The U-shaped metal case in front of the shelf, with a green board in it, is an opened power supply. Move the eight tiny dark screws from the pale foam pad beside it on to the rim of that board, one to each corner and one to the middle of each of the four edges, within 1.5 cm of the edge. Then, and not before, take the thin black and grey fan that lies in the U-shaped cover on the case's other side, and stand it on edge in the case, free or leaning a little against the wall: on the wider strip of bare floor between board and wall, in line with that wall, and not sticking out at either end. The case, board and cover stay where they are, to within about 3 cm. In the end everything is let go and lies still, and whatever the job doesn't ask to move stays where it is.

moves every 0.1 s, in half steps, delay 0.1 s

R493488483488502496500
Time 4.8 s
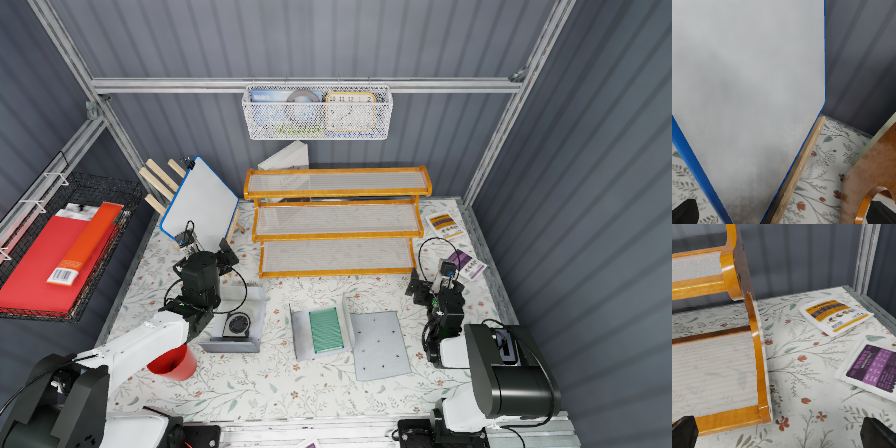C551 R570690366511524597598511486093 L416672373469528591591480537092

R486478464476504495500
R455454438458500490500
R428454420437496487500
R395478406415486487500
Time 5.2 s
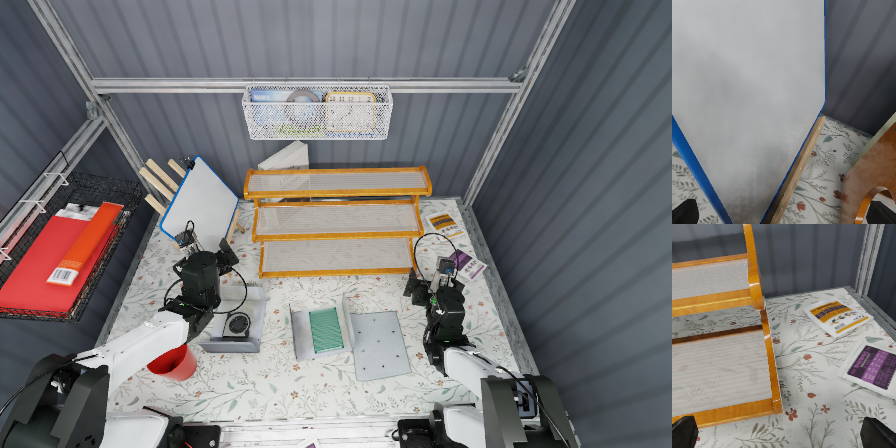C551 R562677361507529596599508490093 L416672373469528591591480537092

R381512388395482486500
R362534369385476485487
R347528357385472488487
R355526359391476486484
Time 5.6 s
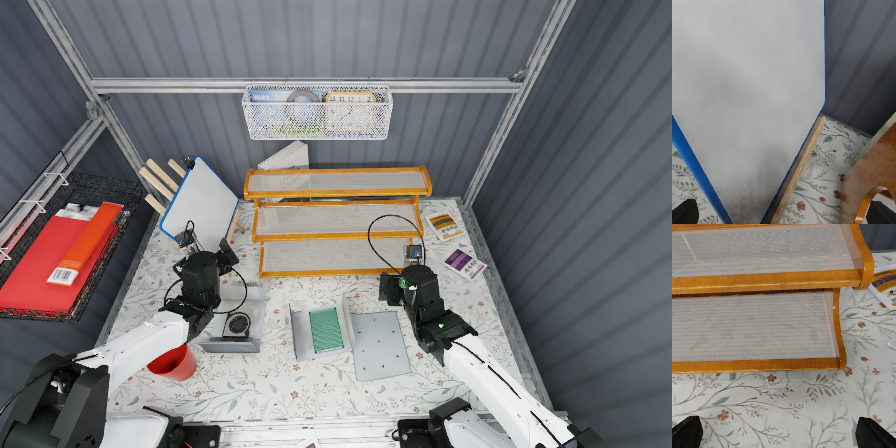C551 R535672351491564576600505508080 L416672373469528591591480537092

R379530366401482484490
R422532388419492482489
R442522409436496481494
R473508437459502484495
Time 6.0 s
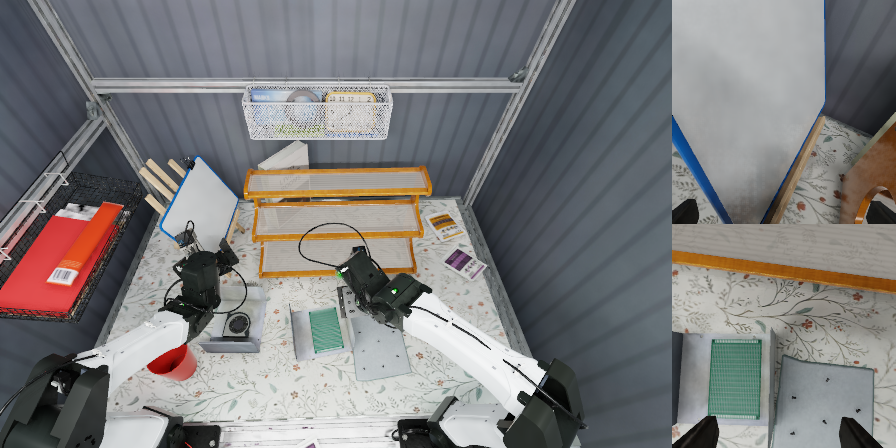C551 R514675337489590543598503519066 L416672373469528591591480537092

R488500461474504485500
R506498474485504490500
R510496485492504494500
R508494488496504496500
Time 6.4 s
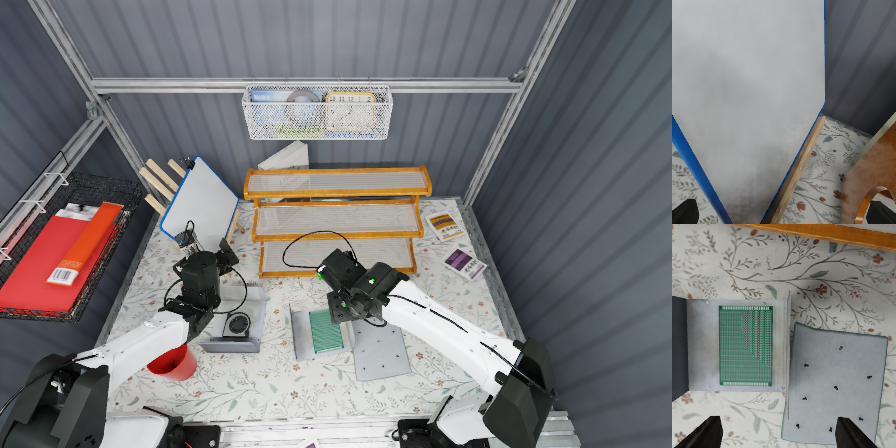C551 R511675333494594534598500519064 L416672373469528591591480537092

R504494491
R503492495
R502492496
R501494498
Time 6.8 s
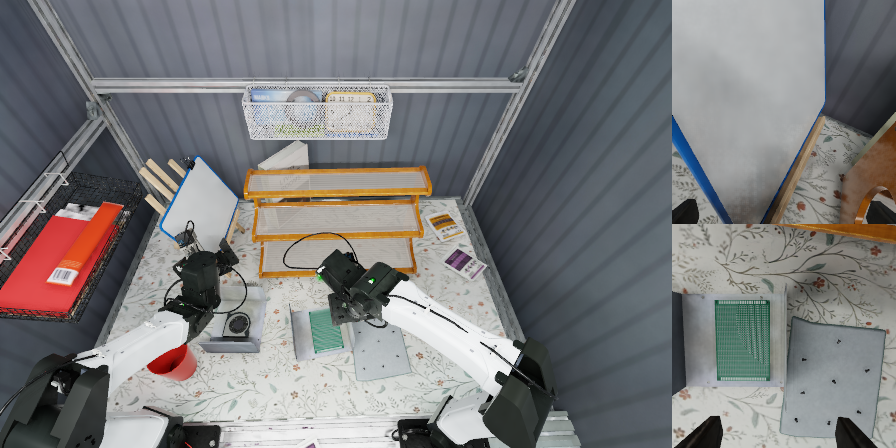C551 R512675332494594533598500518064 L416672373469528591591480537092

hold
hold
hold
hold
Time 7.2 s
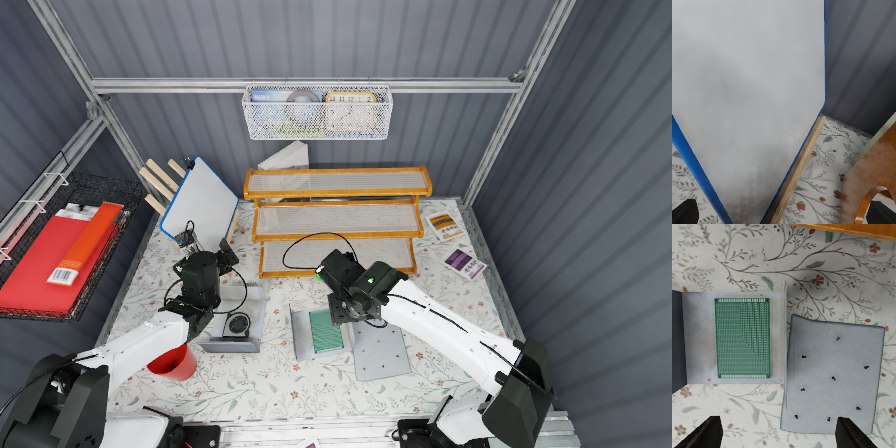C551 R512675332495595532599499517064 L416672373469528591591480537092

hold
R506514487495498502494
R512530472488496505494
R532560449479494507484
R548582430471494508487
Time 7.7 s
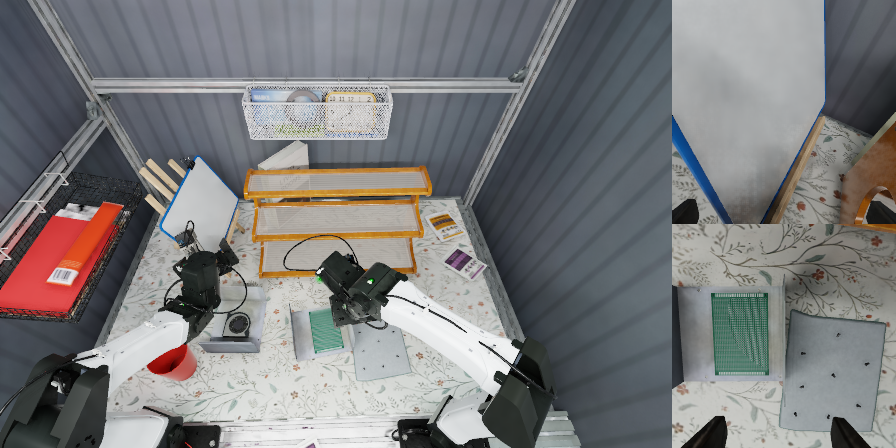C551 R514679328496596527598499518053 L416672373469528591591480537092

R561590423471494510479
R560592425472492511486
R557596434475492510477
R554596444476492508484
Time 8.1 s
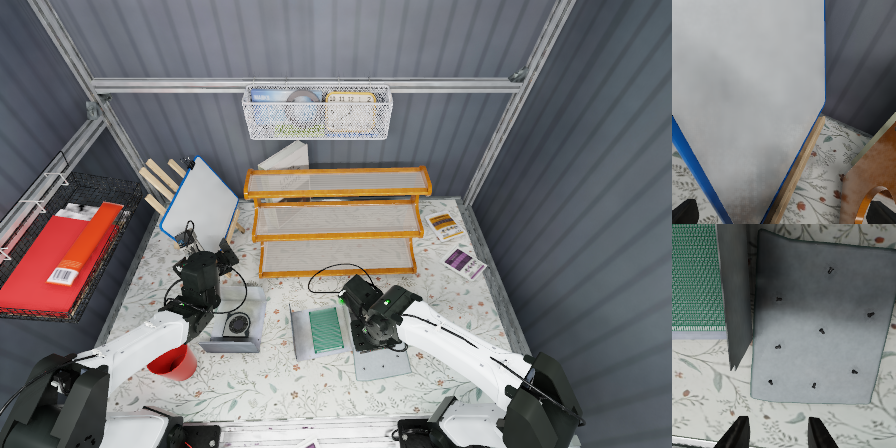C551 R527695316497599511599501517026 L416672373469528591591480537092

R542590465488494505491
R531582478498494504500
R511562492505494507500
R501544503507496508500
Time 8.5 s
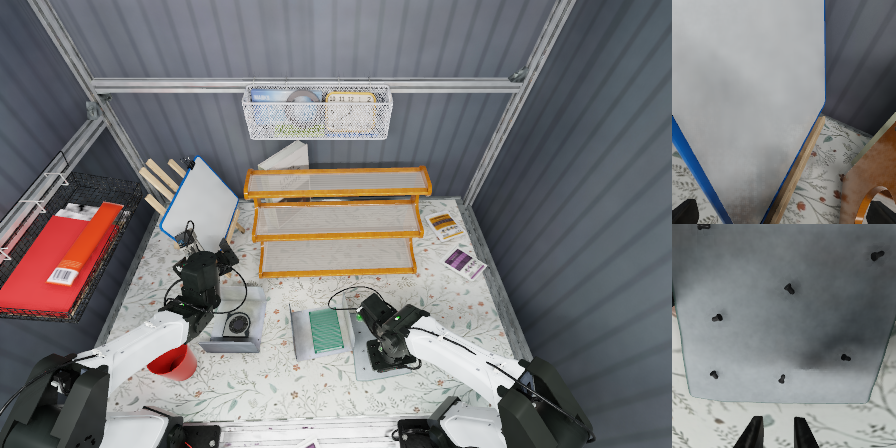C551 R535710310500600503599500517018 L416672373469528591591480537092

R493524510506496510500
R495514506505496507500
R497510501502496505500
R503510495
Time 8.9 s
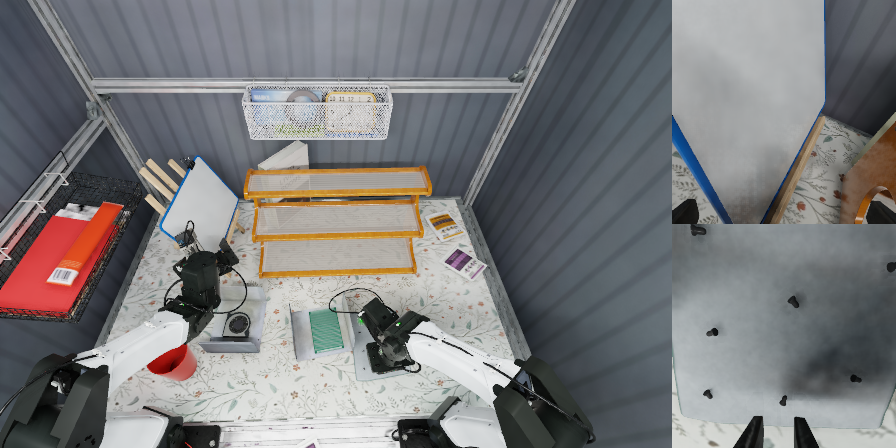C551 R533711312497600507598502517018 L416672373469528591591480537092

R504510493
R504510491
R504508491
R500504496
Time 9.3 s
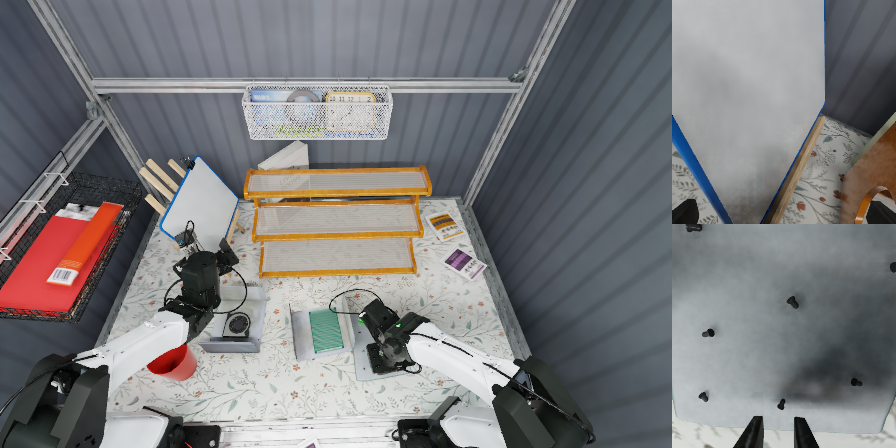C551 R534713311497600506598502519018 L416672373469528591591480537092

hold
R496498500
hold
hold
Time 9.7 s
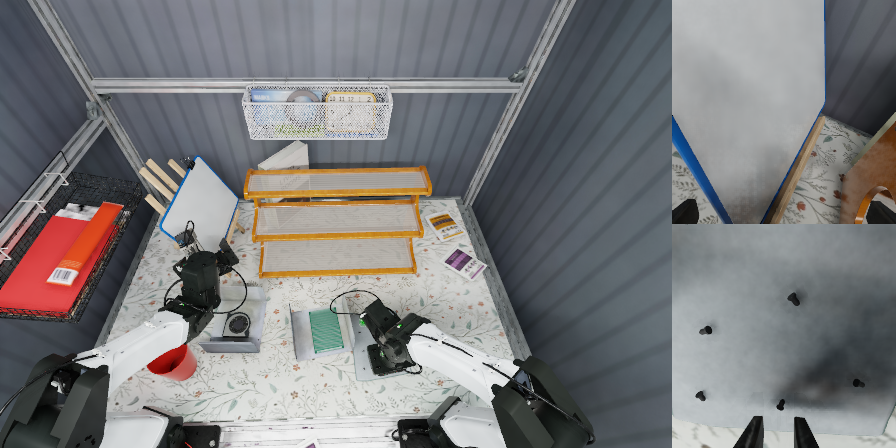C551 R534713311496600506598503519018 L416672373469528591591480537092

hold
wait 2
R499512502493500492500
R500526504483502485500
R499530506481502484500
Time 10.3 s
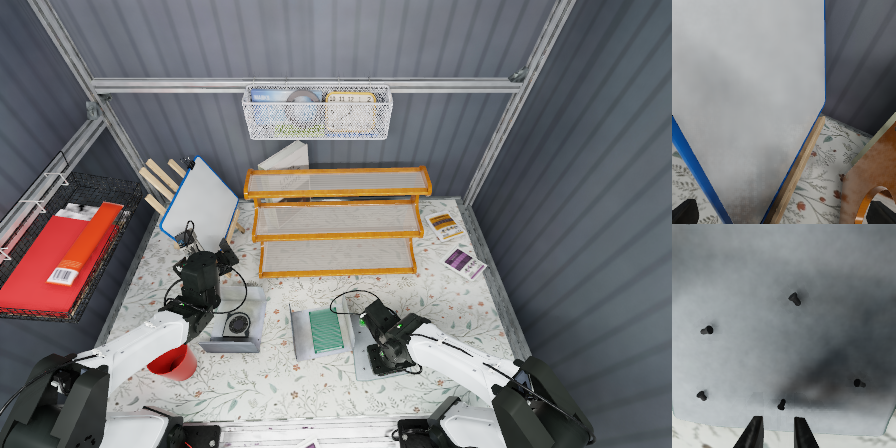C551 R534715310499600503598501519018 L416672373469528591591480537092

R496520509486502488500
R493506510496502496500
R494504508
R494504508
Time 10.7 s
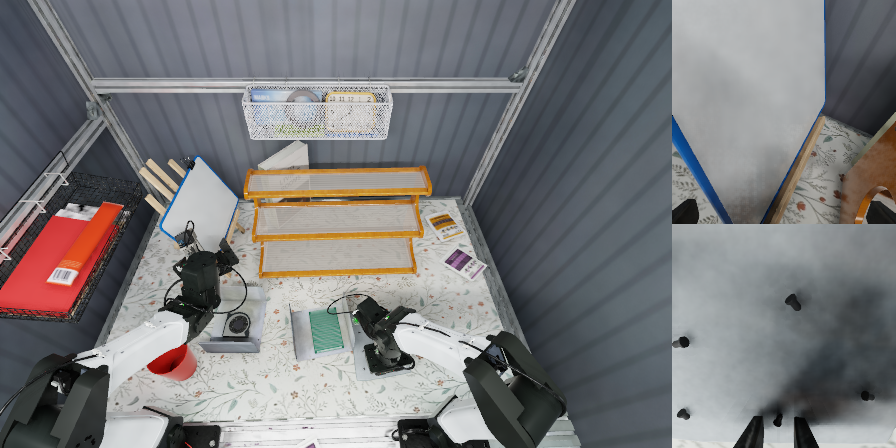C551 R534717310503600497598498519018 L416672373469528591591480537092

R494504508
R496504509
R496504507
R496504507
R495504506
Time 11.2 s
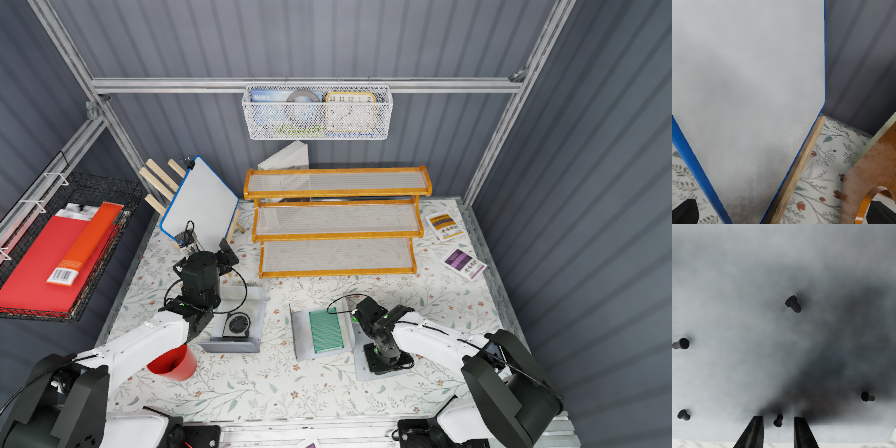C551 R534717310504600496598497519018 L416672373469528591591480537092

R495504506
R496504507
R496504507
R496504507
R497504505
R497504505
R497504505
R497504505
R497504505
R497504505
R497504505
R497504505
R497502505
R500502504
R500504504
R500504504
R498504504
R498500508504500502500
R497496510505502503500
R497500510502502501500
R497504510500502500500
R497504510
R498502508
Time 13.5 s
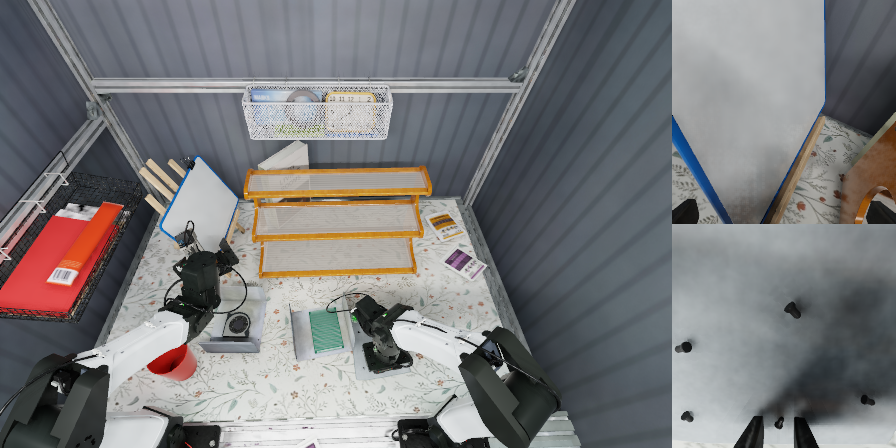C551 R533717311504600495598497518018 L416672373469528591591480537092

R498502508502500501495
R498504508502500501495
R500504509503500499495
R501504507503500499495
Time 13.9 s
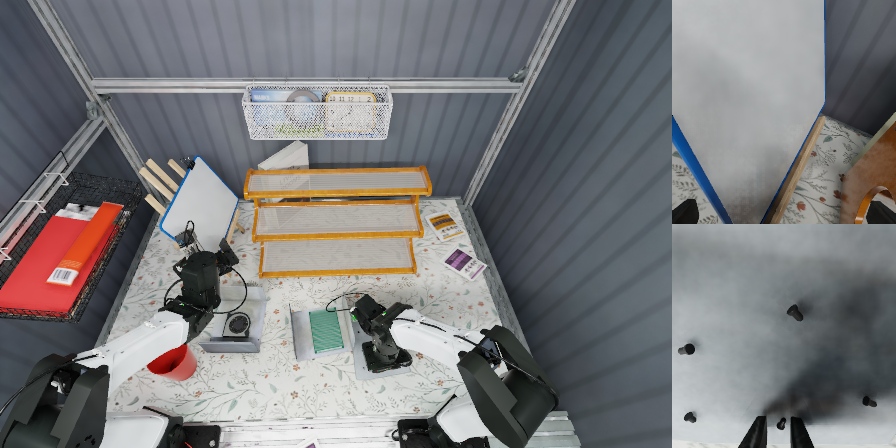C551 R533717311503600495598498518013 L416672373469528591591480537092

R501504507503500499495
R504504506503500499495
R504504506503500499495
R504504504503500499495
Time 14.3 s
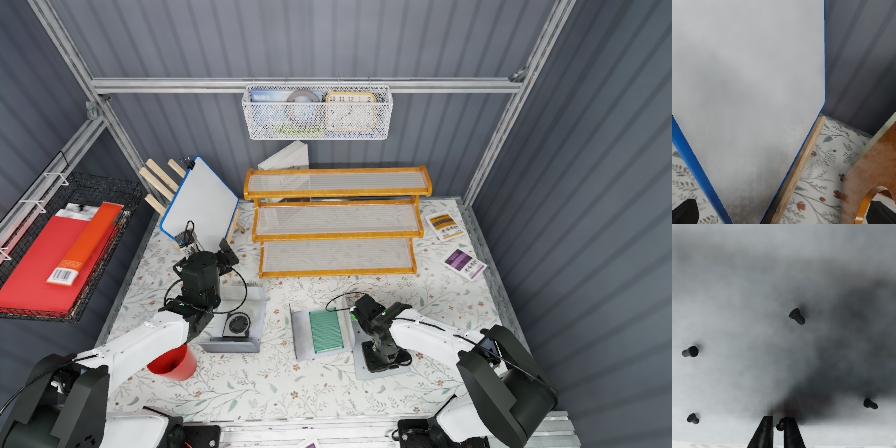C551 R533717312503600495598498518004 L416672373469528591591480537092

R504504504
R505504503
R505504503
R505492503502500496507
R505480503
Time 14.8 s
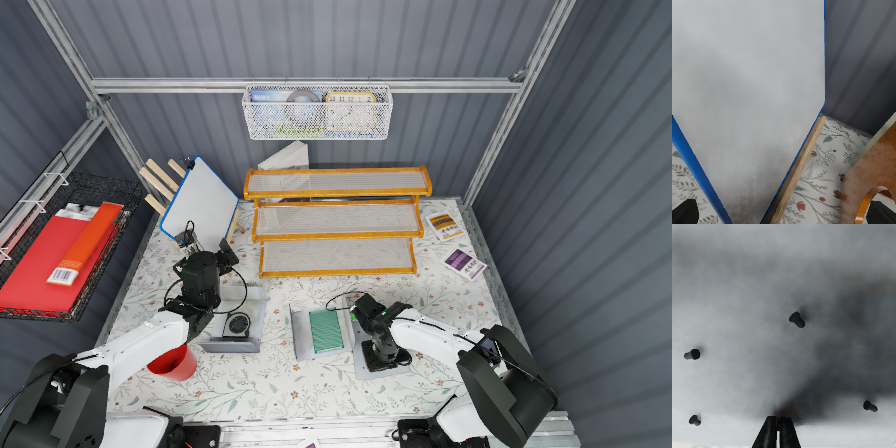C551 R533717312502600495598498518003 L416672373469528591591480537092

R494448508505502498500
R481416511507502499500
R462376514513502502500
R454352506512502499500
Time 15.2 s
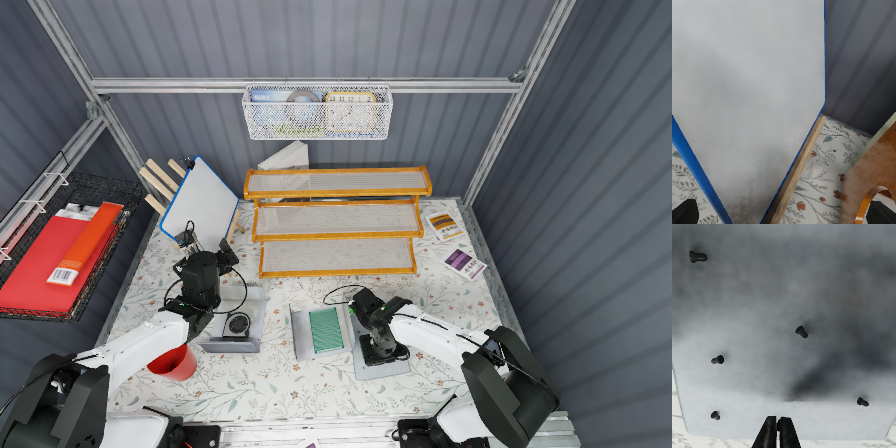C551 R526705318499600503598500518003 L416672373469528591591480537092

R438362498510502498500
R429380494509504495500
R416444490507504495500
R404502491504504496500
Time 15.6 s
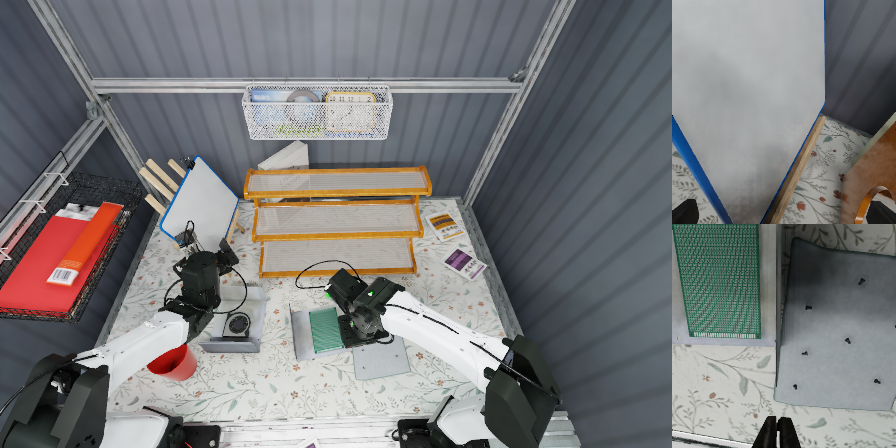C551 R511688321494599513598503520003 L416672373469528591591480537092

R426564497498506495500
R440592508498506499500
R459588520501506503500
R471580517
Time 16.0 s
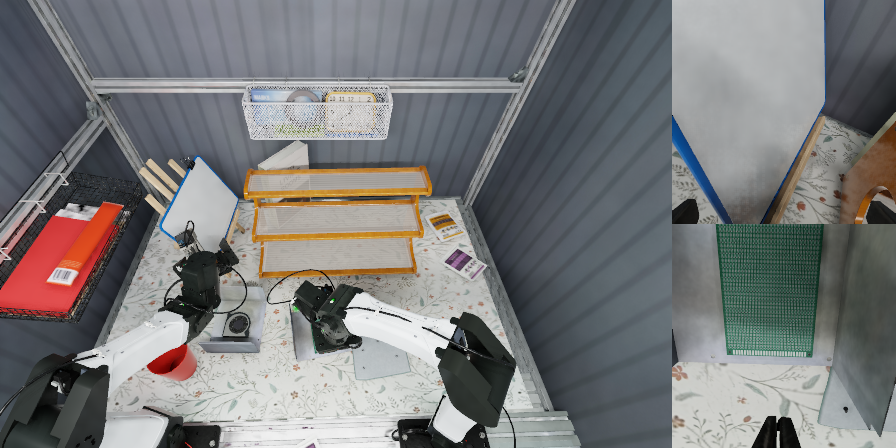C551 R501703321499599510598499520003 L416672373469528591591480537092

R480556513
R484538510504502504500
R491526505
R496522503
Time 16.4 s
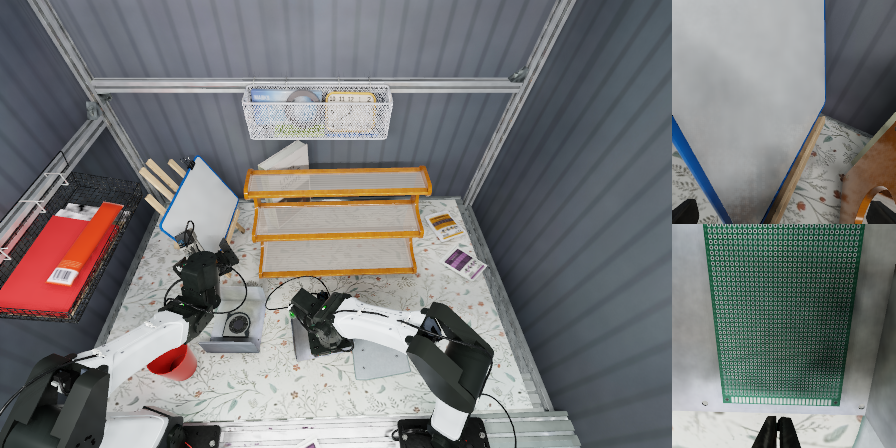C551 R498712323496599512598501519003 L416672373469528591591480537092

R503514499
R506506496
R508500493
R511498492
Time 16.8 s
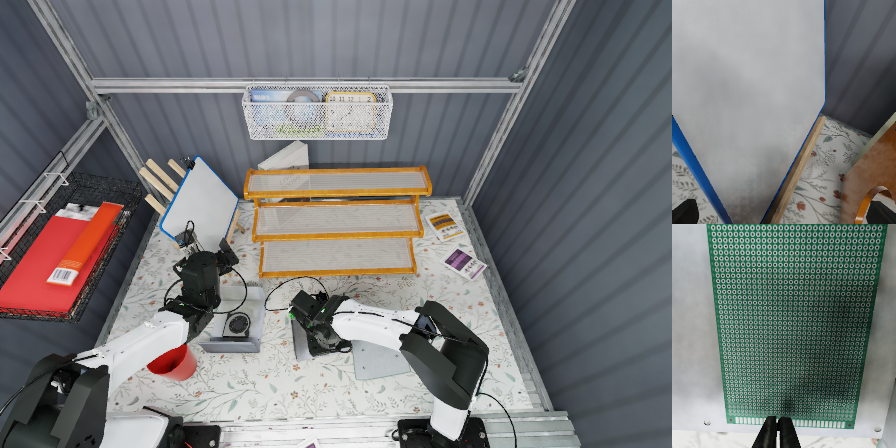C551 R497714324495599513598502519003 L416672373469528591591480537092

R511500492
R510498494
R507498495
R505498494
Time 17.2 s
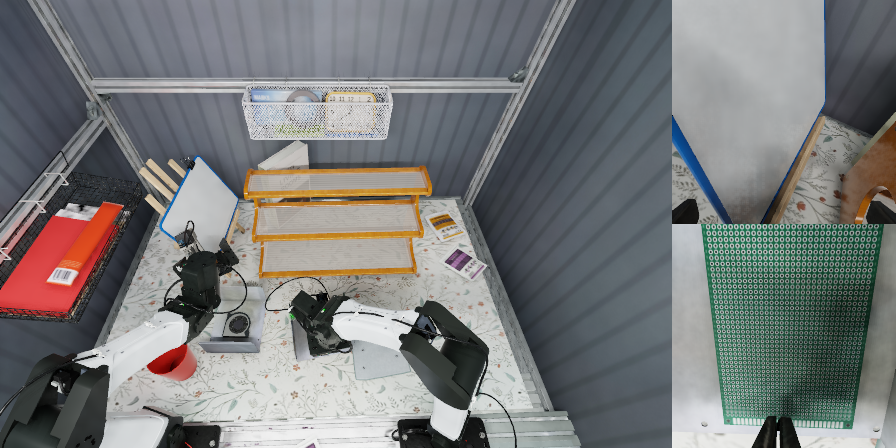C551 R497714323496599512598502518003 L416672373469528591591480537092

R504498496
R503496499
hold
hold
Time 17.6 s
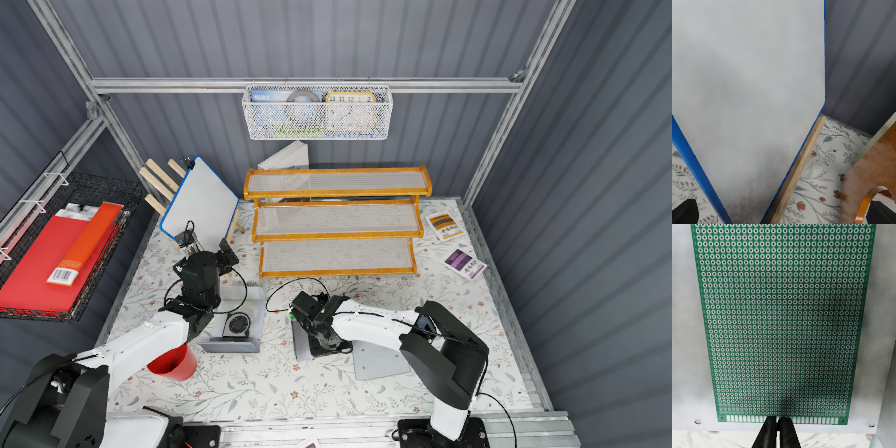C551 R498714323497599512598500518003 L416672373469528591591480537092

R497496501
R497496501
R497496501
R497496501
R497496501
R497496501
R497496501
R499496502
R499498502
hold
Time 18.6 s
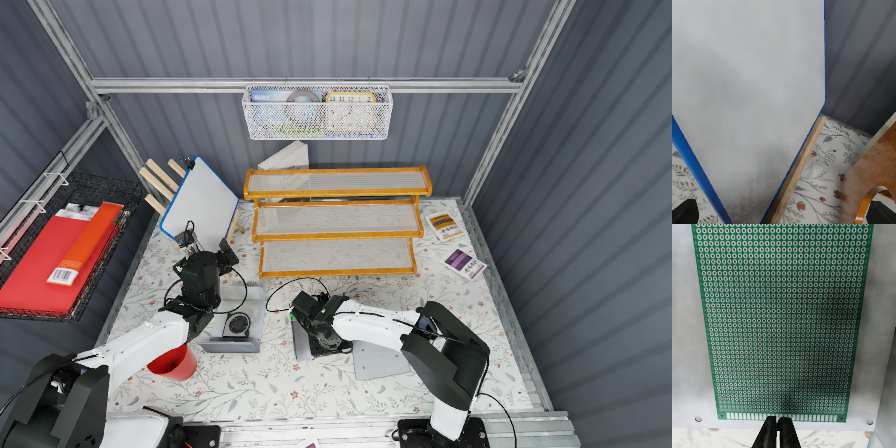C551 R498713323497599512598501518003 L416672373469528591591480537092

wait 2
R501506503498500499500
R501512503496500498500
R501516503496500496500
R499520502496500496500
R499520502496500496500
R499518502
R499514502497500496514
R498514504497500496506
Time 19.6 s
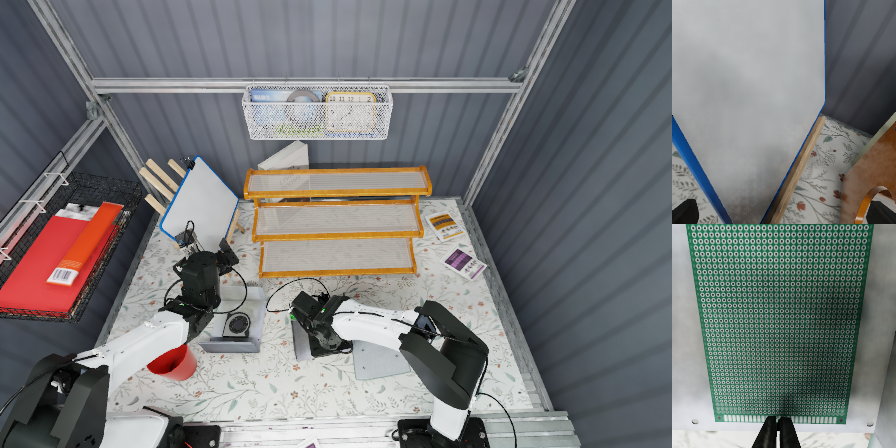C551 R498714323498599511598500518008 L416672373469528591591480537092

R498514504
R498514504
R496510503
R496504503
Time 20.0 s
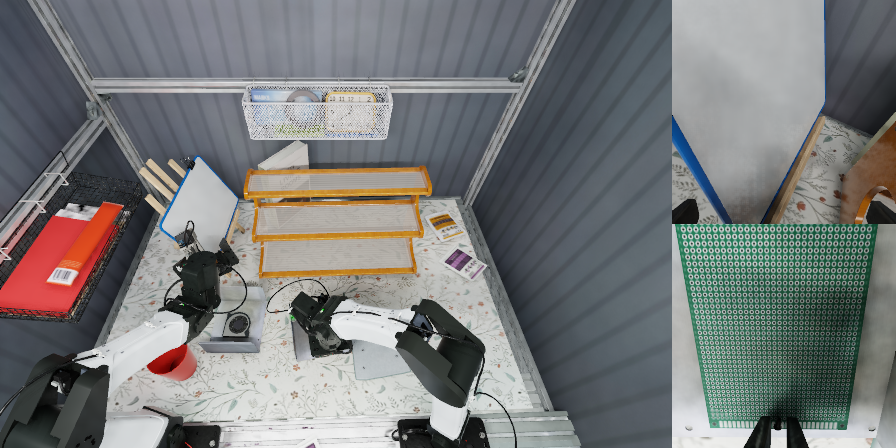C551 R499715323499599510598499518010 L416672373469528591591480537092

hold
R500494500
R501482498
R507450490
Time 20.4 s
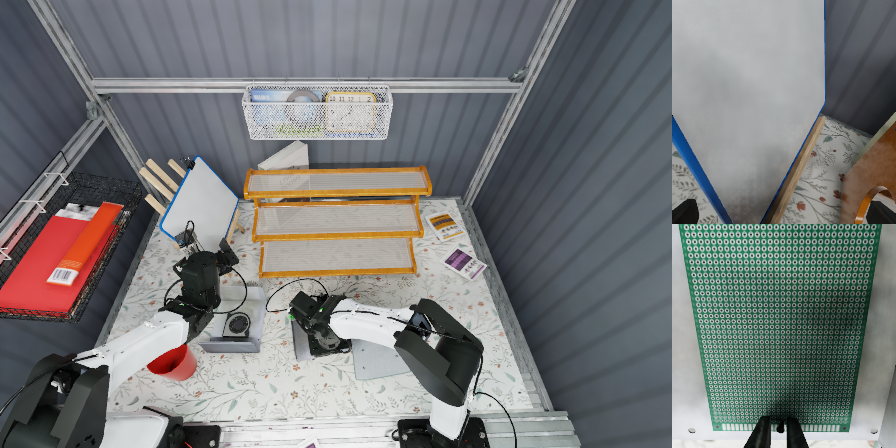C551 R498715323499599510598499518010 L416672373469528591591480537092

R516418481
R528378467497500501500
R534346459
R564362447493510505506
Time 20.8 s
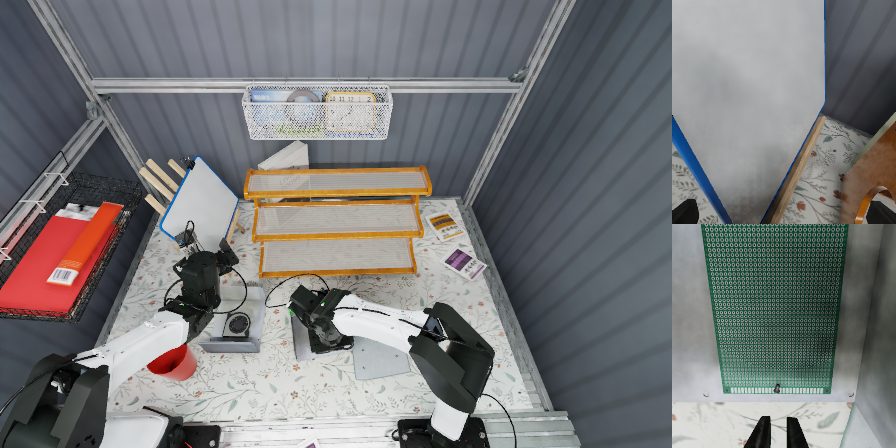C551 R500701322498599511598500518010 L416672373469528591591480537092

R595396433487520505506
R611490430479526501505
R606568434479528498500
R580612446481522497500
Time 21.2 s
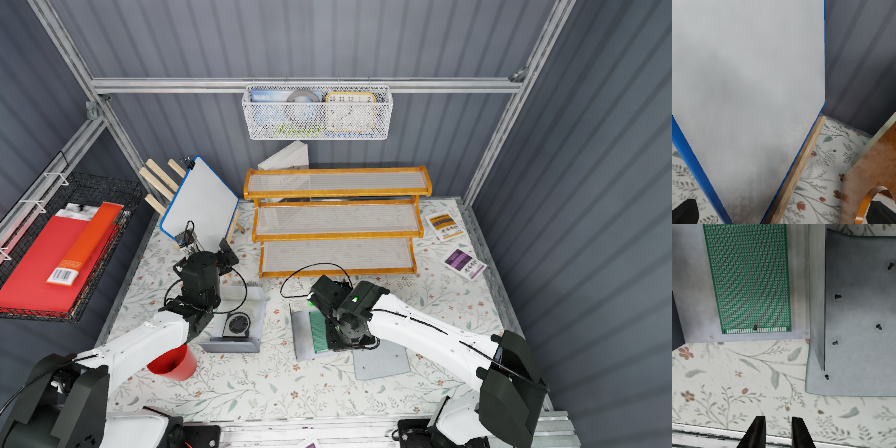C551 R515693314498600507600502507016 L416672373469528591591480537092

R544612466491518505500
R507576490503514513500
R492556503507510517500
R485536508508508515500
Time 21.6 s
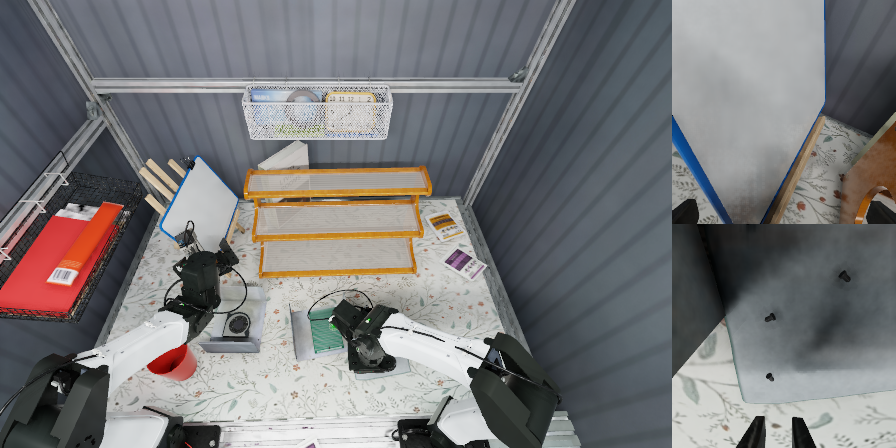C551 R523710309501600502600499500016 L416672373469528591591480537092

R488532505505506512500
R490520502503504508500
R494514499
R497506496
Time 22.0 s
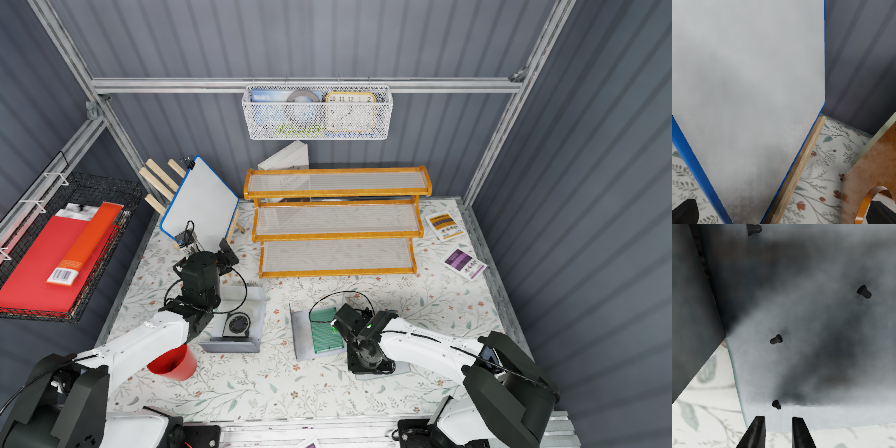C551 R521713311498600505600502499016 L416672373469528591591480537092

R499504493
R502504492
R503506490
R502504492
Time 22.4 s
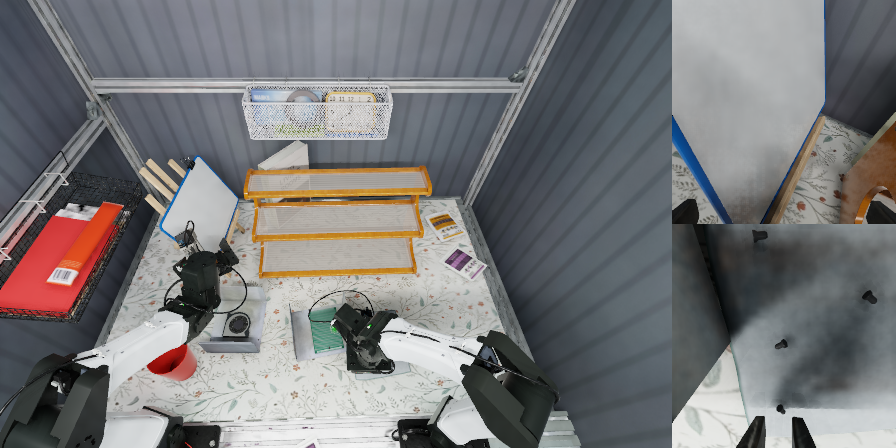C551 R521714310498600504600502498016 L416672373469528591591480537092

R501502494
hold
hold
hold
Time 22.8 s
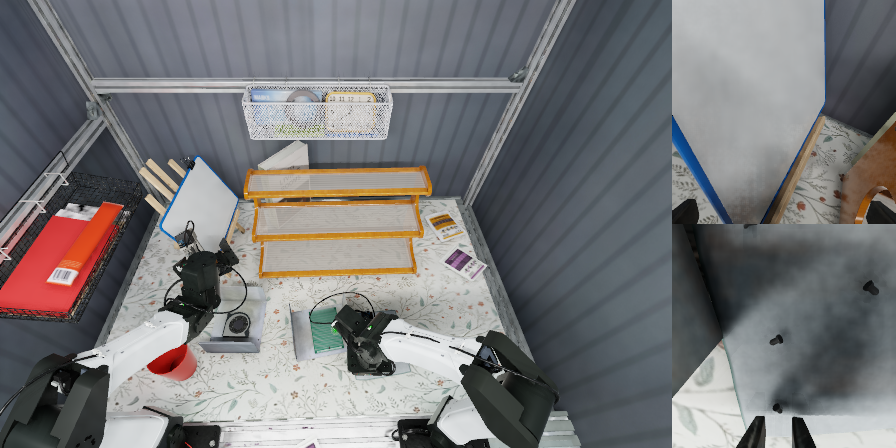C551 R522714310497600503600503498016 L416672373469528591591480537092

hold
hold
hold
hold
hold
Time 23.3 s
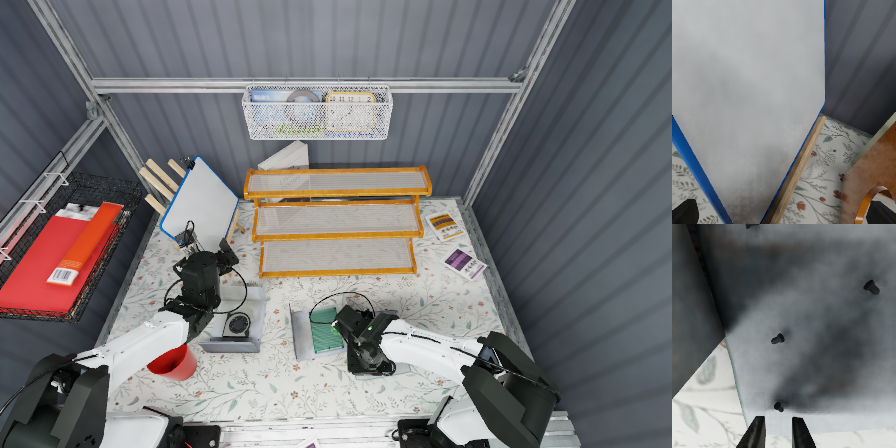C551 R521714310497600504600503498016 L416672373469528591591480537092

hold
R498508504496500496500
R495518506491500491500
R495522506490500488500
R492520507491500491500
R492510507
